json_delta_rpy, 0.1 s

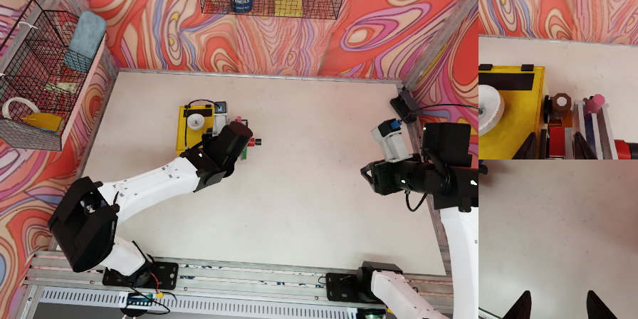R 233 -268 252, 52 23 -82, 37 -93 -3, 46. L 374 102 181, 88 9 -47, 11 -99 1, 34. Camera -87 24 853, 48 3 -88, 6 -100 0

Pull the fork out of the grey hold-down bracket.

{"right": {"rotation": {"roll": 0.2, "pitch": 0.2, "yaw": 0.0}}}
